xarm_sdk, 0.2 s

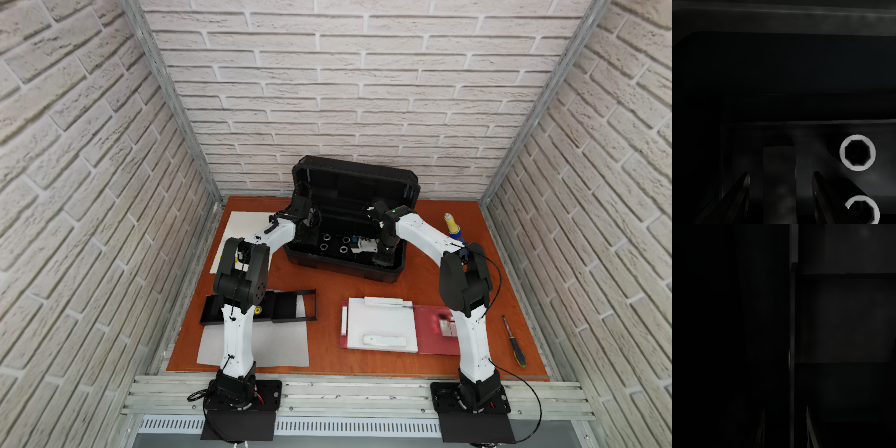R 391 -88 63, 2 11 -99, 98 -22 -1, 27. L 498 156 60, 46 -18 -87, -22 -97 9, 44. Camera -118 60 895, 63 0 -78, 1 -100 1
right.set_servo_cartesian([391.4, -88.1, 63.2, -179.6, -6.2, 77.5])
right.set_gripper_position(247)
left.set_servo_cartesian([498.3, 156.5, 59.8, 174.2, -29.2, -9.8])
left.set_gripper_position(396)

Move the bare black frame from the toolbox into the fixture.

right.set_servo_cartesian([394.7, -89.3, 45.3, -179.7, -6.1, 77.6])
right.set_gripper_position(254)
left.set_servo_cartesian([495.1, 156.9, 43.9, 174.5, -28.5, -10.2])
left.set_gripper_position(402)
